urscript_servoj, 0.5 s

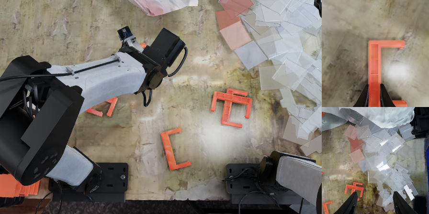R joints -12 78 96 -81 -5 -10, 285 -267 307, 47 -1 -88, -2 -100 0, 56. L joints -37 96 45 -25 -26 -61, 288 97 17, 44 22 -87, 45 -89 0, 18. Camera -1 -2 708, 25 6 -97, 1 -100 -6
servoj([-0.2177, 1.3536, 1.6829, -1.4161, -0.0884, -0.1712]) # right
rq_move(104) # right
servoj([-0.6507, 1.6829, 0.7845, -0.4314, -0.4601, -1.0600]) # left
rq_move(207) # left

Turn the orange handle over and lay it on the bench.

servoj([-0.1435, 1.3299, 1.2228, -0.5557, -0.4793, 0.4620]) # right
rq_move(131) # right
servoj([-0.5179, 1.2627, 0.7626, -0.5263, -0.0816, -0.8956]) # left
rq_move(255) # left
